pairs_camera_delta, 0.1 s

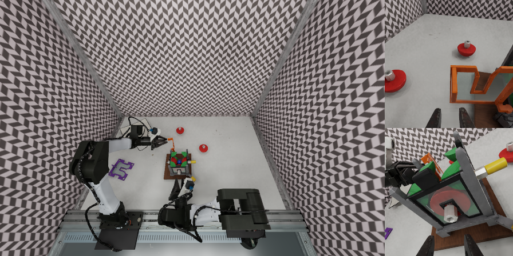R -68 281 667, -15 -61 78, 87 30 40, 30. L -175 84 819, 94 2 35, 22 74 -64, 18. Camera 799, -1 -63 -77

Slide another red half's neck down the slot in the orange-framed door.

R: rotation rx=+0.1 ry=+0.1 rz=+0.0 grip=+1 | L: position x=-8 y=-11 z=-20 rotation rx=+2.0 ry=+2.7 rz=+0.3 grip=+1
